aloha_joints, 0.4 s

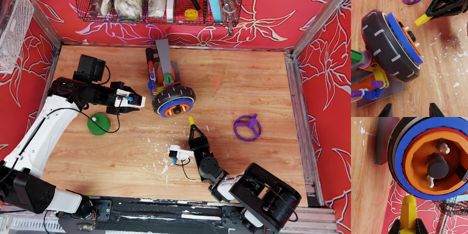R joints 51 99 14 79 33 -98, 299 -90 110, 95 28 -9, 3 22 98, 17. L joints -14 94 87 -57 38 81, 342 112 221, 19 -68 -71, -93 11 -35, 37. Camera 24 -38 890, 38 2 -93, 5 -100 -1
[-0.244, 1.643, 1.512, -0.990, 0.663, 1.421, 0.39, 0.885, 1.728, 0.247, 1.371, 0.571, -1.710, 0.18]

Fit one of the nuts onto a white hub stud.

[-0.244, 1.643, 1.512, -0.990, 0.663, 1.421, 0.40, 0.887, 1.772, 0.276, 1.516, 0.507, -1.805, 0.00]
